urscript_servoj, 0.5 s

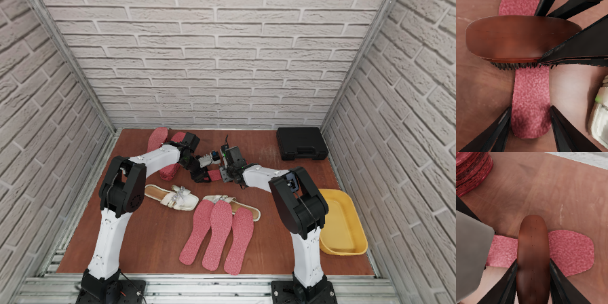R joints 29 119 74 -4 4 4, 458 -61 42, 59 25 -77, 39 -92 0, 43. L joints -23 136 104 -40 25 44, 446 33 17, 8 -49 -87, -95 -30 8, 56. Camera -52 -57 802, 63 -1 -78, 0 -100 1
servoj([0.5148, 2.0766, 1.2858, -0.0766, 0.0768, 0.0743]) # right
rq_move(138) # right
servoj([-0.4094, 2.3701, 1.8162, -0.7049, 0.4293, 0.7729]) # left
rq_move(102) # left

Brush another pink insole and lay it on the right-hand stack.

servoj([0.3438, 2.0851, 1.2941, -0.0969, 0.0237, -0.0808]) # right
rq_move(177) # right
servoj([-0.4095, 2.3674, 1.8192, -0.7107, 0.4295, 0.7726]) # left
rq_move(132) # left
